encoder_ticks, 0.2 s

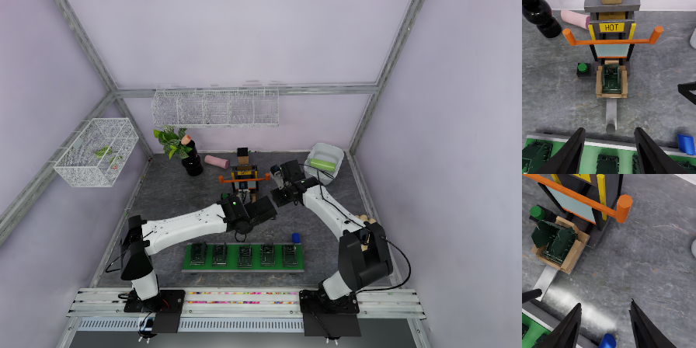R joints 22 88 68 -38 -6 -7, 353 -144 155, 44 30 -85, 51 -86 -3, 50. L joints -65 105 94 -63 -39 -63, 267 -8 184, 65 9 -75, 8 -100 -5, 59. Camera -128 -87 884, 63 2 -77, 1 -100 -2
2295,3053,2817,1617,1978,1971,50,1305,3247,3117,1329,1601,1332,59

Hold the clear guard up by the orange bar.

2237,3229,3036,1591,1830,1766,50,1221,3227,2963,1457,1544,1227,60
